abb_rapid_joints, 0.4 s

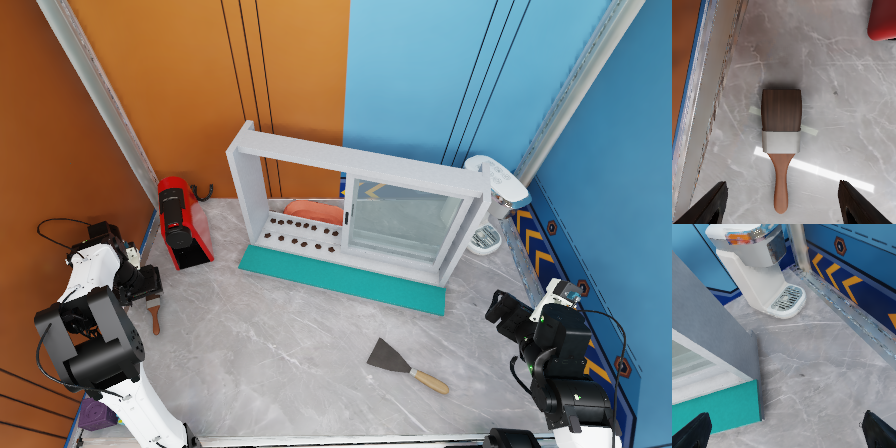R joints -5 37 39 -33 9 26, 254 -354 233, 83 -24 -51, -42 -86 -29, 95. L joints 27 117 91 -57 2 6, 371 497 68, 12 4 -99, 36 -93 1, 71. Camera -54 52 901, 62 -4 -78, -3 -100 3
T_ROB_R: MoveAbsJ [-5.0,36.7,39.5,-33.3,9.3,26.0], vmax, fine, tool0;
T_ROB_R: g_MoveTo 94.8;
T_ROB_L: MoveAbsJ [27.4,116.8,91.5,-56.9,1.5,6.4], vmax, fine, tool0;
T_ROB_L: g_MoveTo 71.2;

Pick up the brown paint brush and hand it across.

T_ROB_L: MoveAbsJ [27.4,119.1,86.9,-49.3,1.5,7.0], vmax, fine, tool0;
T_ROB_L: g_MoveTo 70.7;
